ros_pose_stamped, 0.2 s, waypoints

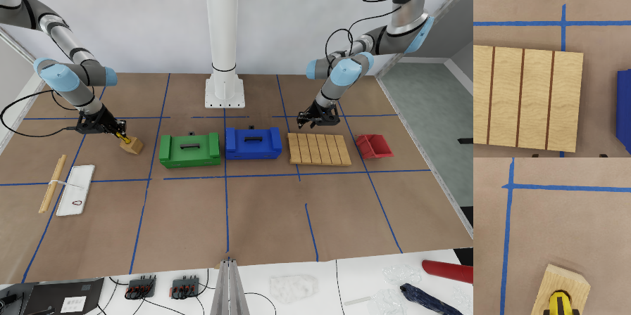R 413 -501 139, 5 2 -100, 4 -100 -2, 25. L 411 398 183, -1 1 -100, 0 -100 -1, 58. Camera 856 -3 807, -42 7 -91, 6 100 5
right_pose: {position: {x: 0.4125, y: -0.5005, z: 0.1393}, orientation: {x: -0.999, y: -0.018, z: -0.028, w: 0.010}}
right_gripper: {position: 0.0247}
left_pose: {position: {x: 0.4114, y: 0.3985, z: 0.1830}, orientation: {x: -1.000, y: 0.000, z: 0.004, w: 0.003}}
left_gripper: {position: 0.0583}

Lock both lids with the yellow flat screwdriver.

right_pose: {position: {x: 0.4125, y: -0.5006, z: 0.1289}, orientation: {x: -0.999, y: -0.018, z: -0.027, w: 0.010}}
right_gripper: {position: 0.0004}
left_pose: {position: {x: 0.4114, y: 0.3986, z: 0.1828}, orientation: {x: -1.000, y: 0.000, z: 0.003, w: 0.003}}
